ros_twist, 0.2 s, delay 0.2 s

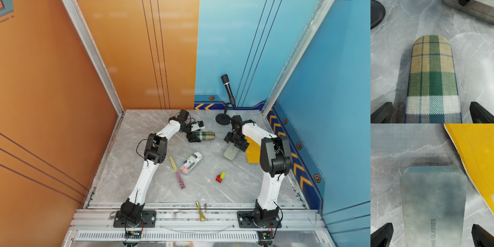R 404 -263 41, 14 -11 -98, -62 -79 0, 93. L 498 -36 28, 1 -77 -64, -100 1 -3, 91. Camera -133 54 880, 65 1 -76, 0 -100 0

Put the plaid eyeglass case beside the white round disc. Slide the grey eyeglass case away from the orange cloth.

right_twist: {linear: {x: 0.001, y: 0.002, z: -0.001}, angular: {x: 0.00, y: 0.00, z: 0.03}}
right_gripper: {position: 0.088}
left_twist: {linear: {x: -0.001, y: -0.002, z: 0.001}, angular: {x: 0.00, y: 0.01, z: 0.00}}
left_gripper: {position: 0.071}
